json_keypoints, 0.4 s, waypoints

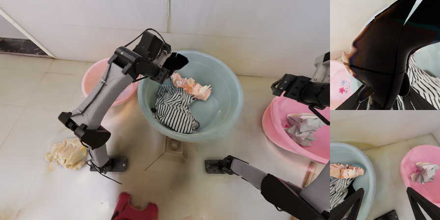R 276 -433 375, 59 -24 -77, -38 -92 0, 91. L 423 26 275, 48 -33 -81, -59 -81 -2, 60. Camera 56 -3 728, 37 2 -93, 2 -100 -1
{"right": {"points": [205.9, -404.0, 467.4, 297.5, -382.0, 374.7, 255.0, -484.6, 374.9]}, "left": {"points": [365.6, 65.1, 372.7, 400.0, -6.7, 274.4, 447.0, 58.1, 276.1]}}

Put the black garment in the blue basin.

{"right": {"points": [205.9, -404.0, 467.5, 297.6, -381.8, 374.7, 254.9, -484.9, 374.9]}, "left": {"points": [387.1, 10.8, 283.6, 422.9, -42.5, 180.2, 440.0, -6.5, 175.4]}}
